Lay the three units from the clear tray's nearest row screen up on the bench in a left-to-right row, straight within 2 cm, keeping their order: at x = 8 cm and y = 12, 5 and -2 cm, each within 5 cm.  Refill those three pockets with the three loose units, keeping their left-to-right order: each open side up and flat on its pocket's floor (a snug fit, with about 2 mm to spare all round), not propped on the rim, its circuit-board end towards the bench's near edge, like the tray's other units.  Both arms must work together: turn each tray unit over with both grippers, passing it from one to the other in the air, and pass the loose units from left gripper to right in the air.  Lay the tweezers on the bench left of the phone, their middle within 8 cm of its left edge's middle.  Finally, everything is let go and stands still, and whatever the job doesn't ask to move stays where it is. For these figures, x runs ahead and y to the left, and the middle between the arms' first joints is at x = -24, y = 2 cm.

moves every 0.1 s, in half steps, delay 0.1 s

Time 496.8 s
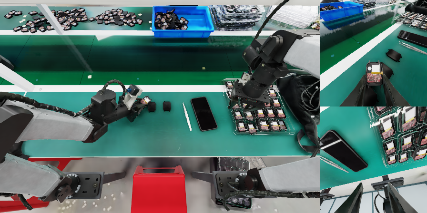C565 R572615302498597476595495469051 L482631318566549558568494427036

R406468527522538499500 L553418468535484476490
R405468529524538499500 L553420470533484474490
R405470529522538499500 L555426472531484474490
R404474527520538500500 L557434473527482473490
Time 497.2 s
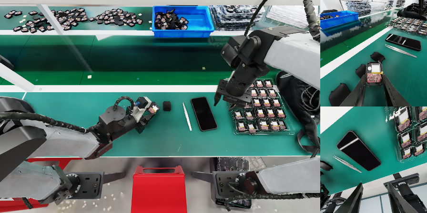C565 R556613304499599483590493456051 L492628306568541561568498426036

R404476527518536500500 L557440471525482473490
R406482525516536500500 L559438485523482473490
R404482521516536500500 L561434501523482473490
R408482521516534500500 L564428515521482471490
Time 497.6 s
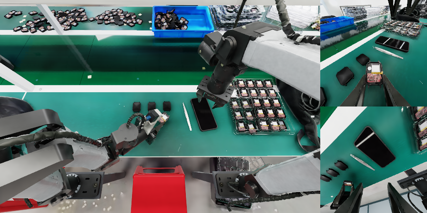C565 R541611307499599488583494445051 L502629296569536563567501426036

R438482517514528500500 L547428521519484474490
R445486514514524500500 L535434526515486476490
R453490509512522501500 L528442531512488479490
R447492508514518500500 L530444533512490481490
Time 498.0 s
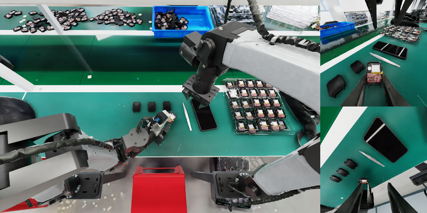C565 R531612307499600491577495436051 L509626297568531567570501428036

R449492508512514501500 L529448529510492483490
R461488511512512501500 L521452524508494485490
R469488512512510503500 L514458518508494485490
R475488509510508503500 L508460515509494487490
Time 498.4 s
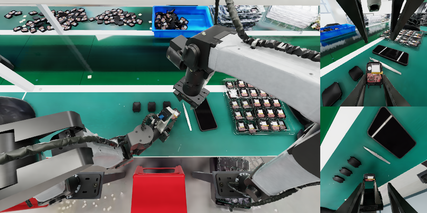C565 R524613307500600492574495433051 L513625299568528568571501429036

R476490505510506503500 L508460513508494485490
R474492505510506503500 L508454515508494485490
R474492505510504503500 L508452515508494485490
R476494503508504503500 L508454513508494485490
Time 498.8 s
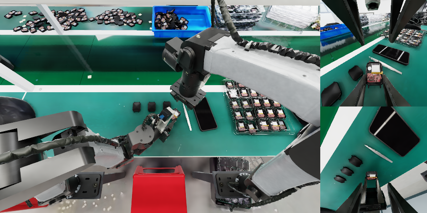C565 R521614306500600494573495431051 L513625300567528568571501429036

R480492504508504503500 L505460509507496487490
R485490506508504503500 L503466506505498489490
R489488507508502503500 L502474504503500492490
R491488507508502503500 L502480502503500494490
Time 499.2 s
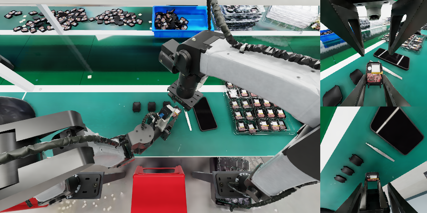C565 R520615306500600494572496431051 L514622301567524570572499431036

R493486507508502503500 L500492502
R493486507508502501500
R495488507506502501500
R494488505506500503500 L500504500
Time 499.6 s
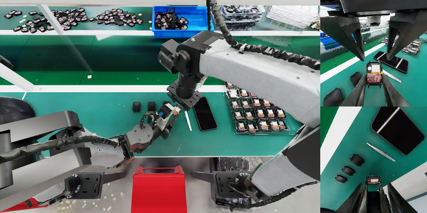C565 R519614306500600495572496430051 L514619301568521571572498431036

R497488506 L500504498
R496488504 L500504498
R498488502 L500504498
R500488500 L500504498
